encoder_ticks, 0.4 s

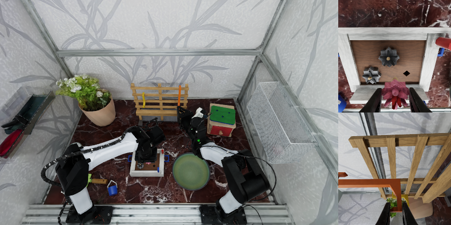R joints 24 92 43 47 0 91, 439 -112 249, 92 40 0, -1 2 -100, 14. L joints -49 105 80 -63 -2 -50, 229 47 96, 5 -1 -100, 1 -100 1, 37. Camera -111 -71 898, 63 1 -78, 0 -100 -1
2325,3091,2543,2585,2043,3085,14,1496,3237,2960,1327,2031,1479,37

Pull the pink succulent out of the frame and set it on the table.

2315,3120,2574,2548,2038,3087,0,1562,3097,2827,1404,1942,1560,0
